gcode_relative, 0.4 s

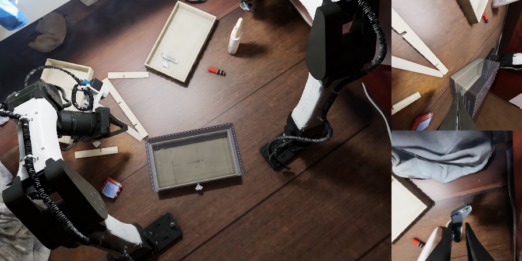R 395 -357 104, 24 -9 -97, -22 -97 4, 22. L 274 124 99, -34 -62 -71, -33 -63 70, 0. Camera 46 56 856, 15 -10 -98, -56 -83 0

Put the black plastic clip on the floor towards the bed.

T1 G91 G1 X-36.8 Y-18.5 Z-21.1 A-0.1 B2.6 C0.6 S17.0
